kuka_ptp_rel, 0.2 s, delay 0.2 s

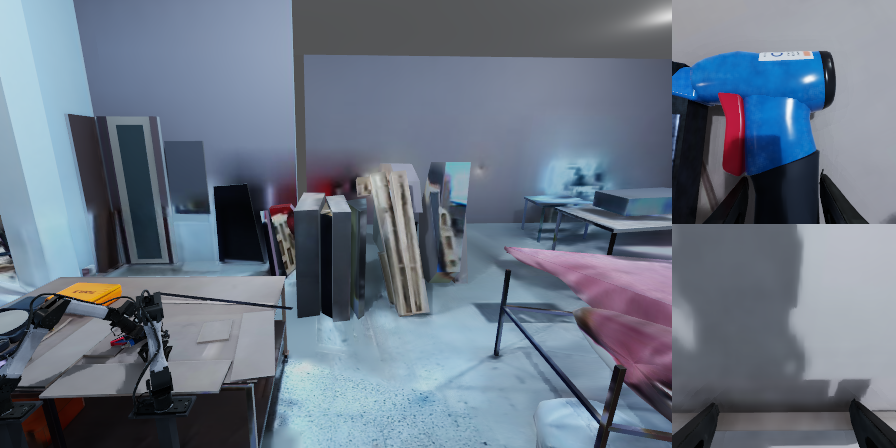R joints 30 121 82 -58 -3 30, 301 -123 14, -15 0 -99, -1 -100 1, 92. L joints -30 130 92 -20 -2 -3, 482 41 36, 49 -24 -84, -44 -90 0, 49. Camera -1054 -956 1041, 97 -4 -24, -4 -100 0

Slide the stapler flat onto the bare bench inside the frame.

R: PTP_REL {A1 -1.59, A2 -1.92, A3 -0.83, A4 -0.40, A5 0.66, A6 1.28}
R: GRIP(80.9)
L: PTP_REL {A1 -1.72, A2 2.93, A3 5.08, A4 -1.79, A5 -1.59, A6 -1.78}
L: GRIP(6.1)
